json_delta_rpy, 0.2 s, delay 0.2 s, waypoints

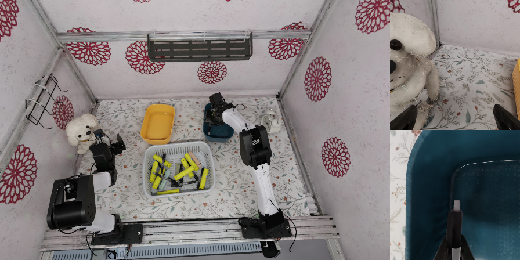R 550 -116 42, 43 21 -88, -10 -95 -28, 12. L 395 383 130, 91 27 -30, 29 -96 1, 92. Camera -113 1 951, 55 -3 -83, -4 -100 1

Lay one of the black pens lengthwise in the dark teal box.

{"right": {"position": {"x": -1.6, "y": -1.3, "z": -23.3}, "rotation": {"roll": -0.9, "pitch": 1.2, "yaw": -0.7}, "grip": 0.26}, "left": {"position": {"x": 0.0, "y": 0.0, "z": 0.1}}}
